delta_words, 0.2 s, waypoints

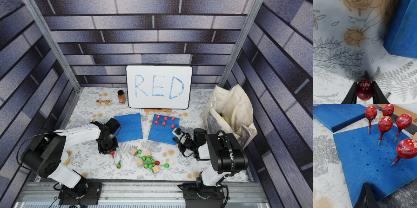R 108 842 416, -68 51 54, 60 -4 80, 0. L -264 855 344, 2 100 -4, 93 0 36, 24. Camera 873, 0 77 64, 100 0 0

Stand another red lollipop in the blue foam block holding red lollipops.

R right 1 down 11 near 9 tipnear 4 cw 1 L right 2 up 39 away 1 tipaway 2 cw 1 tipright 1 close 24
